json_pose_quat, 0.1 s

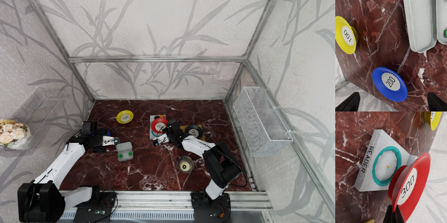R 371 -60 98, 61 41 -67, 56 37 74, 3. L 297 302 124, 49 -1 -87, -87 1 -49, 89. Camera -107 -85 905, 63 1 -78, 1 -100 -1
{"right": {"position": [0.371, -0.060, 0.098], "rotation": [0.189, 0.431, 0.807, 0.358], "gripper": 0.003}, "left": {"position": [0.297, 0.302, 0.124], "rotation": [0.177, -0.681, 0.688, -0.181], "gripper": 0.089}}

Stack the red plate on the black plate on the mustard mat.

{"right": {"position": [0.368, -0.106, 0.112], "rotation": [0.215, 0.479, 0.777, 0.348], "gripper": 0.000}, "left": {"rotation": [0.178, -0.681, 0.687, -0.181], "gripper": 0.090}}
